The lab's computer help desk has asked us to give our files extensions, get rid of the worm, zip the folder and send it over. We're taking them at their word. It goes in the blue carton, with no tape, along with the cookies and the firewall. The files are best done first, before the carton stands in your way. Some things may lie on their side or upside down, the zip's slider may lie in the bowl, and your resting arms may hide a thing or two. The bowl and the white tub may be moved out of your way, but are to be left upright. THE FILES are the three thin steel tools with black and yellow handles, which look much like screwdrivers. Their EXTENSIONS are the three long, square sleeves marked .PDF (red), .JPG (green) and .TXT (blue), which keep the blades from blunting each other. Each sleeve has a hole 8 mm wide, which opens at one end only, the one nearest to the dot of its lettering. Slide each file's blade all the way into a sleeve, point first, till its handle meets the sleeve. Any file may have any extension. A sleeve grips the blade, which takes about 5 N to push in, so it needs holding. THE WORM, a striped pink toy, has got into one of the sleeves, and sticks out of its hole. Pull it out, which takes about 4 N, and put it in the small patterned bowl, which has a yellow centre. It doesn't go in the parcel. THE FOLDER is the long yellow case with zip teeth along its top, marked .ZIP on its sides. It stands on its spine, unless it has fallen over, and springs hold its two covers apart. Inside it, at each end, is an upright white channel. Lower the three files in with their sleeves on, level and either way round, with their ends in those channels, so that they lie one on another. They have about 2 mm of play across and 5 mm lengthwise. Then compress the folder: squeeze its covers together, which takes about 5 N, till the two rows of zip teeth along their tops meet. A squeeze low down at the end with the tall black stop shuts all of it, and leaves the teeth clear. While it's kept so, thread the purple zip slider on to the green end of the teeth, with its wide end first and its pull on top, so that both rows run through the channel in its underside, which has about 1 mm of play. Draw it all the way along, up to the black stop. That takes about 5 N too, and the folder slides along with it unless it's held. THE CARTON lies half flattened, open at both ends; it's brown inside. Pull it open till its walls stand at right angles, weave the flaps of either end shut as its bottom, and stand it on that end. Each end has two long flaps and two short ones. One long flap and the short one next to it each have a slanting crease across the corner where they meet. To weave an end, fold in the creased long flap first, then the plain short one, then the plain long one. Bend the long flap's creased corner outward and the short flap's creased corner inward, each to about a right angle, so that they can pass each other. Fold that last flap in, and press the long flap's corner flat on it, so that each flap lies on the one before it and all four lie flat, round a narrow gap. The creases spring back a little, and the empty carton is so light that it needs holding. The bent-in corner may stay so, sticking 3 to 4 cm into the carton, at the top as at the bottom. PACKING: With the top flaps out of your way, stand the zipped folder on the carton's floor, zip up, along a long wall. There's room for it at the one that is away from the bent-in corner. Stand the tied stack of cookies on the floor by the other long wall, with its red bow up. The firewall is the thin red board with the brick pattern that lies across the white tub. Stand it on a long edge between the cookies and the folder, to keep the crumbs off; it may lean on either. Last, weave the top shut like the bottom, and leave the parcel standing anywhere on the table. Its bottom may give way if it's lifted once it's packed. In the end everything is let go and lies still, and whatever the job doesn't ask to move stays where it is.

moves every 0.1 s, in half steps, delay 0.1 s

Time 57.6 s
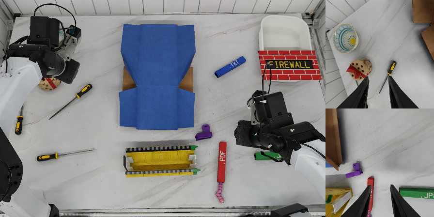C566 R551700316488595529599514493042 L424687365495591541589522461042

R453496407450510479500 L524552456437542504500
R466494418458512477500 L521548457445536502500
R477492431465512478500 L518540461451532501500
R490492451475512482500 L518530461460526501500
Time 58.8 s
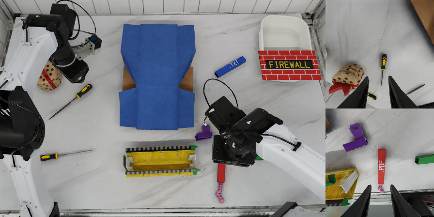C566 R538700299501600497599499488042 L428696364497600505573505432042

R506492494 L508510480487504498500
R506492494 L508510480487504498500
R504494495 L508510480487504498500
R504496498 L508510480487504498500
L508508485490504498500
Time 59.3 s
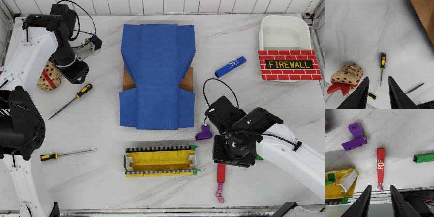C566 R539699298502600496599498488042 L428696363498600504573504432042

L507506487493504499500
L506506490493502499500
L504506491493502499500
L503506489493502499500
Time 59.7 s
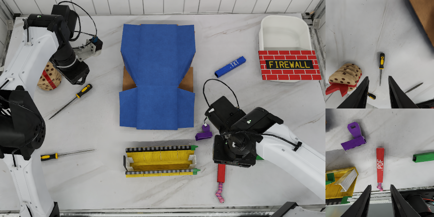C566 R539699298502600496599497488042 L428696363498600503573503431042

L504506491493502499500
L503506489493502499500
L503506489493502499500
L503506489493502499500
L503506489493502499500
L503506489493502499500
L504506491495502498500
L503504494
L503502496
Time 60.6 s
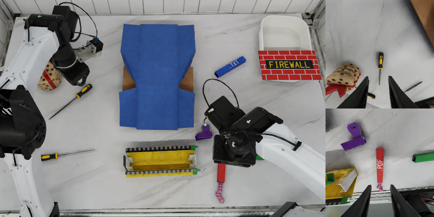C566 R539699298503600496599497488042 L428697362498600500572502431042

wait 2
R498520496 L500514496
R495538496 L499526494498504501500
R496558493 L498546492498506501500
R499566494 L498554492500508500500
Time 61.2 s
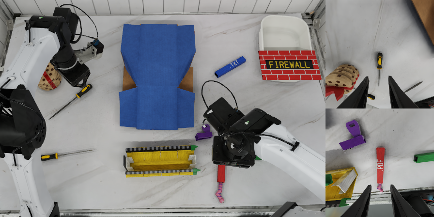C566 R539702298503600495599496488042 L428699361498600499572500430042

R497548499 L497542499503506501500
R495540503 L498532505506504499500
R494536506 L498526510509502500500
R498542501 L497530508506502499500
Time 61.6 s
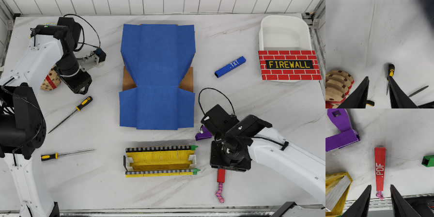C566 R539709297504600495599496488042 L428706359498600497570499428042

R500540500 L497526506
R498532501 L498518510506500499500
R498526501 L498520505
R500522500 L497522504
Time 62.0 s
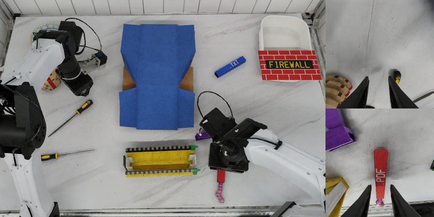C566 R538713297504600495599496488042 L428709360498600499569500427042

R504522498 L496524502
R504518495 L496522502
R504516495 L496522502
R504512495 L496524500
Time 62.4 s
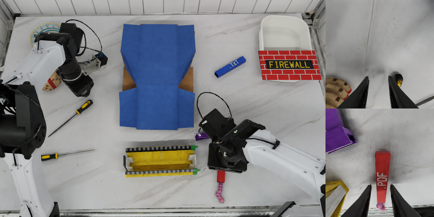C566 R538715298503600496599497488042 L429711360499600500569501427042

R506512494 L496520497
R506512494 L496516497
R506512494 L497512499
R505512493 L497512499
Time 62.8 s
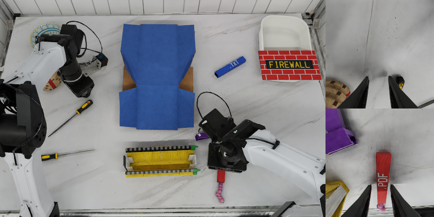C566 R538715298503600496599497488042 L429712360499600500569501427042

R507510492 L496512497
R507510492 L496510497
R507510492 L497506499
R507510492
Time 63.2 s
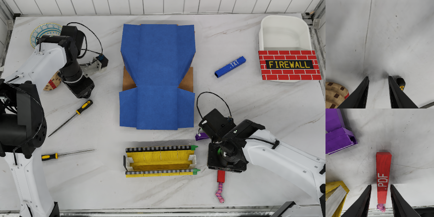C566 R538715298503600496599497488042 L429714360499600499569501427042

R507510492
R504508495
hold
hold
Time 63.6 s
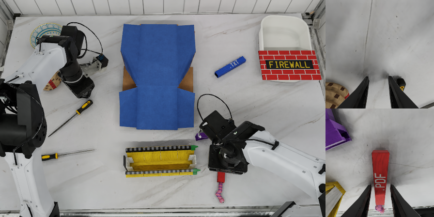C566 R539716297503600495599496488042 L429714360499600500569501427042

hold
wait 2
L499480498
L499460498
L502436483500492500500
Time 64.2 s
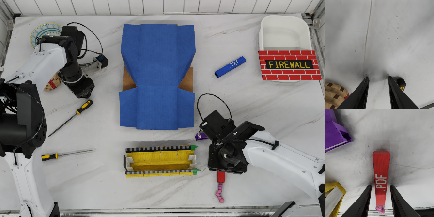C566 R538716297503600496599496488042 L429714360499600499569500427042

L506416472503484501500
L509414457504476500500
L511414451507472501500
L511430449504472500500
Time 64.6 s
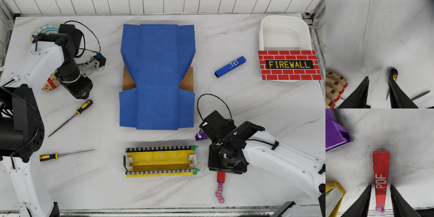C566 R538716297503600496599496488042 L429708355499600498573499432042

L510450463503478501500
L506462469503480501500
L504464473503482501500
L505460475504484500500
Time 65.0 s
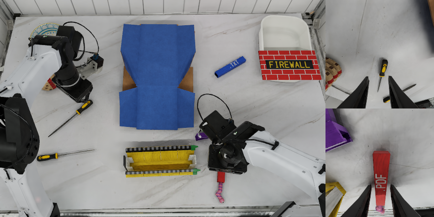C566 R538716297503600496599496488042 L430703349499600497579499439042

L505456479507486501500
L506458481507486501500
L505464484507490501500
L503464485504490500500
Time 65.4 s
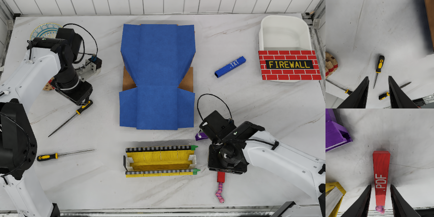C566 R538716297503600496599496488042 L431702346499600497583499444042

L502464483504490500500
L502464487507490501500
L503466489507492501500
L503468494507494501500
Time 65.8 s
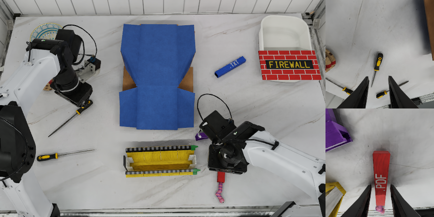C566 R538716297503600496599496488042 L431701344499600496585499447042

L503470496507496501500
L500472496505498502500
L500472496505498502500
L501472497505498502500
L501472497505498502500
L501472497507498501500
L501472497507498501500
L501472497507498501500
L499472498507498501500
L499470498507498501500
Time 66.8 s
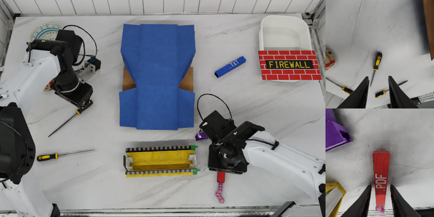C566 R538716297503600496599496488042 L431700344499600496585499447042

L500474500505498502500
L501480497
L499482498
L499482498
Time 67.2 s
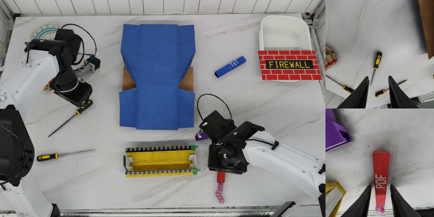C566 R538716297503600496599496488042 L431699344499600497585500448042

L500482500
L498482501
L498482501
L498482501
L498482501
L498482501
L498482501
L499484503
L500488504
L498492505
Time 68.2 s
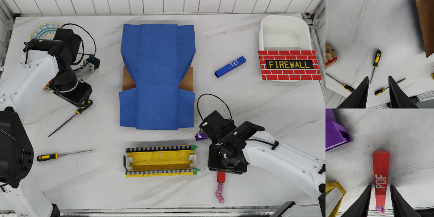C566 R538716297503600496599496488042 L431698343499600498586500448042

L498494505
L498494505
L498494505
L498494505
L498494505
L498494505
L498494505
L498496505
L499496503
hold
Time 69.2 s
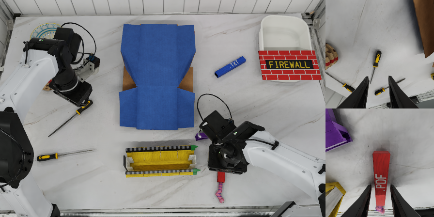C566 R538716297503600496599496488042 L432697343499600498586500448042

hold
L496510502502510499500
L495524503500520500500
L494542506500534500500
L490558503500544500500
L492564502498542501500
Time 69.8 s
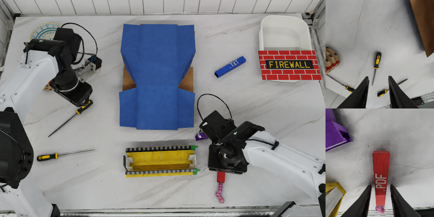C566 R538716297503600496599496488042 L432698344499600500581501441042

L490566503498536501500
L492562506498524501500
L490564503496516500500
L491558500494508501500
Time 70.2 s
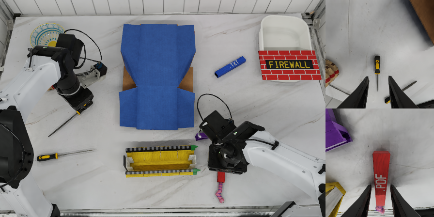C566 R538716297503600496599496488042 L432703345499600502571502430042

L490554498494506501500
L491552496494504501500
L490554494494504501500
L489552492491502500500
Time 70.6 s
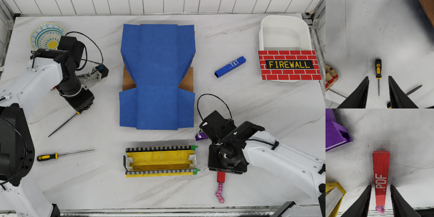C566 R538716297503600496599496488042 L431706346499600503569503428042

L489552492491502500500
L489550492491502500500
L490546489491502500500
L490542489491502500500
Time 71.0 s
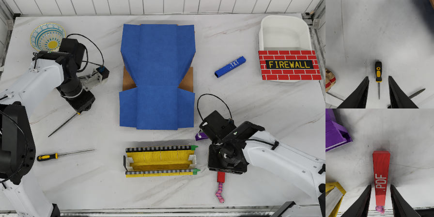C566 R538716297503600496599496488042 L431709347499600503569503428042

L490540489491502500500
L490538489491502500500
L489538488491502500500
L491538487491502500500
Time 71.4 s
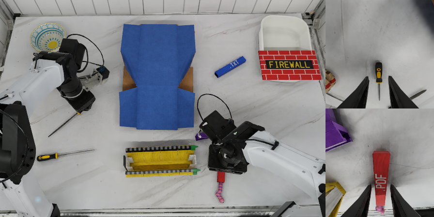C566 R538716297503600496599496488042 L431709347499600504569504428042

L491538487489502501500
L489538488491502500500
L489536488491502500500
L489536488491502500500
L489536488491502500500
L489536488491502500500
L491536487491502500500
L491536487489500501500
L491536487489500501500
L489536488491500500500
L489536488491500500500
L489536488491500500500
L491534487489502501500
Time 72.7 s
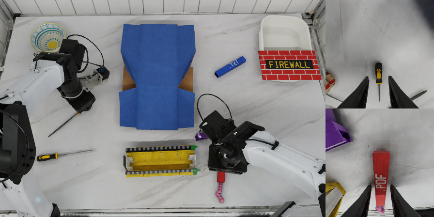C566 R538716297503600496599496488042 L431709347499600504569504428042

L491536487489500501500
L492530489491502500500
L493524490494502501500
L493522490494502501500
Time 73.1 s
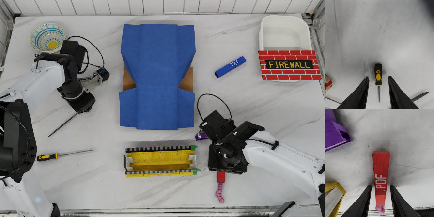C566 R538716297503600496599496488042 L431711347499600502569503428042

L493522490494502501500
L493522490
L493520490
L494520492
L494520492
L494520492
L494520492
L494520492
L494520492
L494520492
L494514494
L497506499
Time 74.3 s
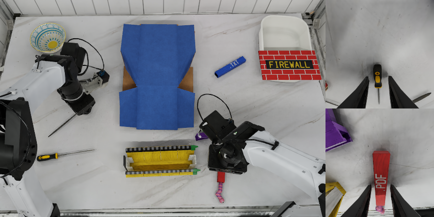C566 R538716297503600496599496488042 L430713346498600500569501427042

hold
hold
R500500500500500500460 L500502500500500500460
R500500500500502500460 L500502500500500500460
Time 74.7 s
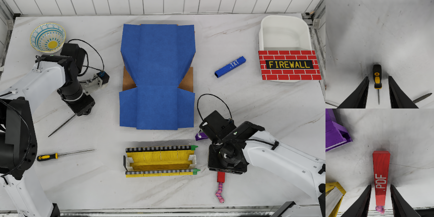C566 R538716297503600496599496488030 L430714345498600499569501427031

R502500499500502500481 L500500500500500500480
R500500500500500500481 L500500500500500500486
R500500500500500500481 L500500500500500500486
L500502500500500500486
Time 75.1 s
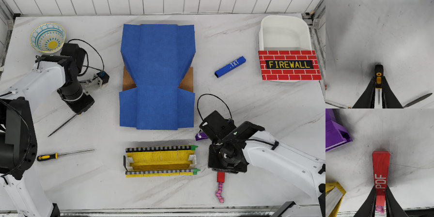C566 R538716297503600495599496488019 L430714345498600500568501427014

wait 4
L500500500500500500516
L500500500500500500516
L500500500500500500514
hold
hold
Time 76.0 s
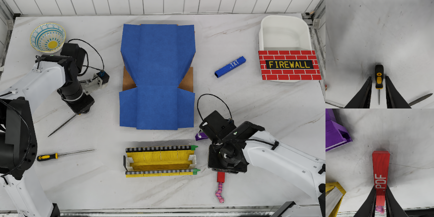C566 R538716297503600495599496488019 L430714346498600500568501427029

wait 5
L495500496
L490502494500498500500
L486500494
L484496495502496499500
L490494498
L490494498
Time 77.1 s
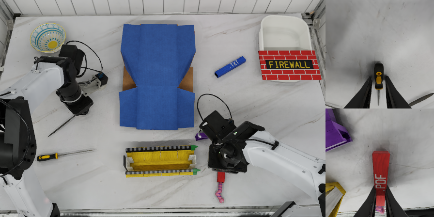C566 R538716297503600495599496488019 L429715345499600498569500428029

L493494499
L495494498
L494494497
L493494499
L495494498
L495494498
L495494498
L494494497
L495494498
L495494498
L495494498
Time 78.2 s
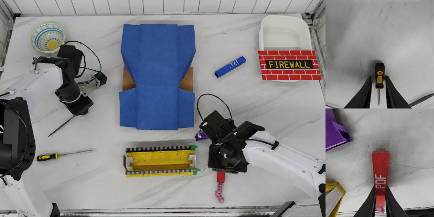C566 R538716297503600495599496488019 L429715345499600499569500428029

L495494498
L495494498500498500470
L495494498500498500470
L499494498500500500486
L504494498500500500486
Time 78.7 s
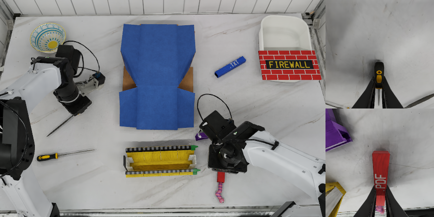C566 R538716297503600495599496488019 L427715345498600499570501429015

L504494498500500500486
L504494498
L504494498
L504494498
L504494498
L504494498
L504494498
L504494498
L504494498
L502494499
L502494504
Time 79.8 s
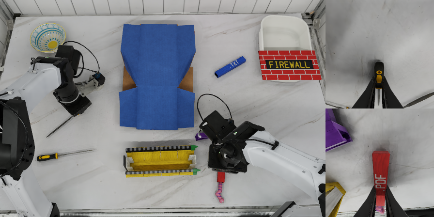C566 R538716297503600495599496488019 L427715344498600498570500429015

L500496504
L501496506
L501496506
L501480506
L501464506
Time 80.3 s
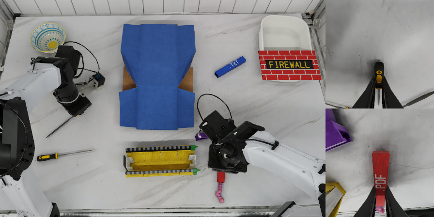C566 R538716297503600495599496488019 L427714343498600497570499429015

L499440507
L500422513506500499490
L499430514508468498490
L496450509505436497490
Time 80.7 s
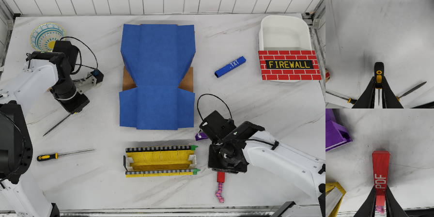C566 R538716297503600495599496488019 L427707343498600498571500429015

L495472503502410495490
L492480506501396493490
L490480512503388492490
L491478518505384493490
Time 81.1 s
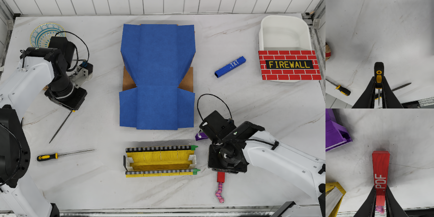C566 R538716297503600495599496488019 L427704341499600497589500455015

L494478519505384493490
L494482519504384491490
L494482519504382491490
L491484518504382491490
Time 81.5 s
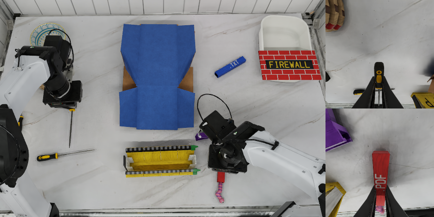C566 R538716297503600495599496488019 L426703339501600496600499507015

L492484520504382491490
L492484520504382491490
L492488520504382491490
L492490520504382491490
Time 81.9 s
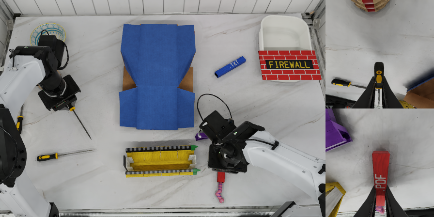C566 R538716297503600495599496488019 L427702338506600496576498564015

L492500520503382492490
L491510516500384491490
L491524514500384491490
L489534513497384490490
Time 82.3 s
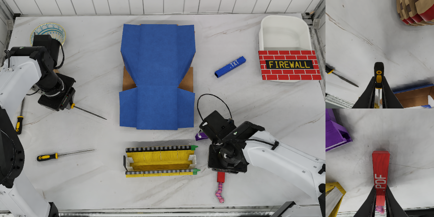C566 R538716297503600495599496488019 L428703339510600499531498595015

L491536514500400491490
L491534518501414493490
L496536518502442495490
L498536517503464496490
